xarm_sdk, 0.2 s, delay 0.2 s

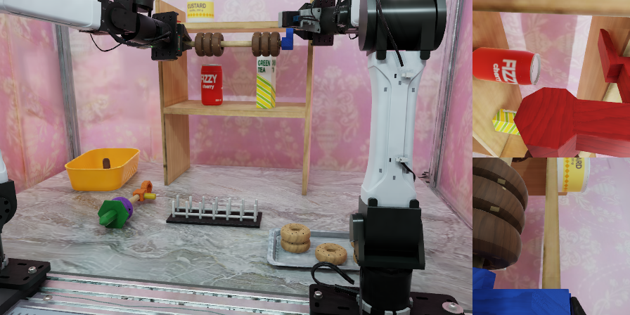R 482 -164 425, 64 77 0, 0 1 100, 29. L 458 90 380, 93 -34 -16, 17 -1 99, 13. Camera -508 -185 358, 96 15 -25, 16 -99 0
right.set_servo_cartesian([481.7, -164.4, 424.6, 90.3, 0.2, 139.9])
right.set_gripper_position(261)
left.set_servo_cartesian([458.2, 89.7, 380.3, 99.4, 2.9, 70.2])
left.set_gripper_position(117)

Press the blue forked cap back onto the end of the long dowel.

right.set_servo_cartesian([482.1, -165.2, 424.8, 89.9, 0.5, 139.8])
right.set_gripper_position(467)
left.set_servo_cartesian([458.2, 88.9, 382.9, 99.1, 3.2, 69.2])
left.set_gripper_position(389)
